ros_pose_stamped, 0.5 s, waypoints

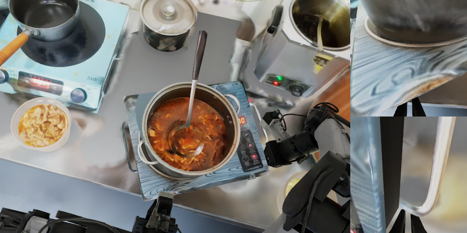R 323 -304 38, -9 29 -95, 45 -84 -30, 10. L 143 -36 28, 90 6 -43, 3 -100 -7, 8. Camera 11 6 872, 41 -4 -91, 21 -97 13
right_pose: {position: {x: 0.3226, y: -0.3036, z: 0.0382}, orientation: {x: -0.959, y: -0.238, z: 0.009, w: 0.153}}
right_gripper: {position: 0.0096}
left_pose: {position: {x: 0.1428, y: -0.0361, z: 0.0281}, orientation: {x: -0.844, y: 0.006, z: -0.535, w: 0.037}}
left_gripper: {position: 0.0085}

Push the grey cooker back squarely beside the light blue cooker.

right_pose: {position: {x: 0.3178, y: -0.3024, z: 0.0422}, orientation: {x: -0.956, y: -0.239, z: 0.018, w: 0.167}}
right_gripper: {position: 0.0101}
left_pose: {position: {x: 0.1585, y: -0.0212, z: 0.0356}, orientation: {x: -0.825, y: 0.010, z: -0.561, w: 0.076}}
left_gripper: {position: 0.0091}
